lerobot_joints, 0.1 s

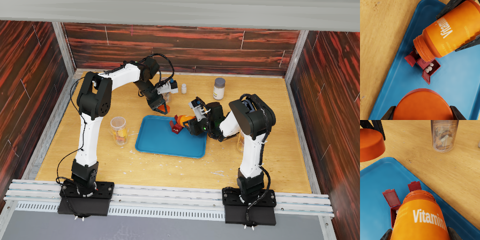R joints 27 98 30 39 -19 -2, 335 -73 73, 58 66 -47, 70 -70 -12, 54. L joints -27 117 96 -56 28 40, 361 42 122, -2 -51 -86, -94 -29 20, 53. Camera -606 -72 1093, 68 3 -73, 5 -100 1
{"right_j1.pos": 27.0, "right_j2.pos": 98.3, "right_j3.pos": 29.6, "right_j4.pos": 39.3, "right_j5.pos": -18.8, "right_j6.pos": -1.9, "right_grip.pos": 58, "left_j1.pos": -26.5, "left_j2.pos": 116.9, "left_j3.pos": 96.0, "left_j4.pos": -55.7, "left_j5.pos": 27.9, "left_j6.pos": 40.4, "left_grip.pos": 57}

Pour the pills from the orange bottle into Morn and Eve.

{"right_j1.pos": 27.6, "right_j2.pos": 95.1, "right_j3.pos": 33.0, "right_j4.pos": 30.1, "right_j5.pos": -17.5, "right_j6.pos": -17.1, "right_grip.pos": 47, "left_j1.pos": -26.5, "left_j2.pos": 116.9, "left_j3.pos": 96.0, "left_j4.pos": -55.7, "left_j5.pos": 27.9, "left_j6.pos": 40.4, "left_grip.pos": 46}
